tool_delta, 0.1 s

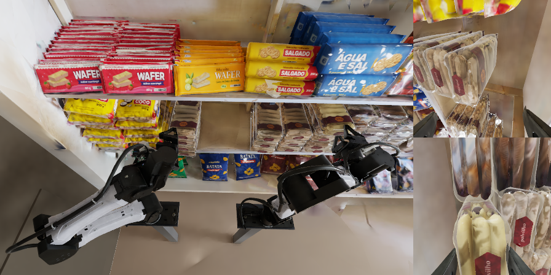R 525 608 429, 10 7 99, -4 100 -6, 51. L -106 607 382, 14 33 93, 6 -94 33, 91. Camera 852, 2 84 55, 100 -2 0

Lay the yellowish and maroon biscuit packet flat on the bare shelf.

R499503494500500499498 L500500500500500500500
